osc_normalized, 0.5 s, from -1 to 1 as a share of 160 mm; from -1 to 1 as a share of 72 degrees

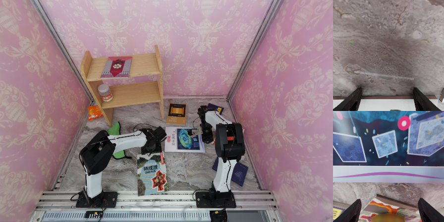R 354 -318 36, -1 -22 -98, 100 -2 -1, 78. L 270 39 14, 19 2 -98, 14 -99 1, 76. Camera -123 -57 885, 64 0 -77, 0 -100 0

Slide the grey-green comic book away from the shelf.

[0.000, 0.000, 0.000, 0.000, 0.000, 0.000, -0.70, 0.150, -0.031, 0.104, -0.018, -0.049, -0.005, -0.67]
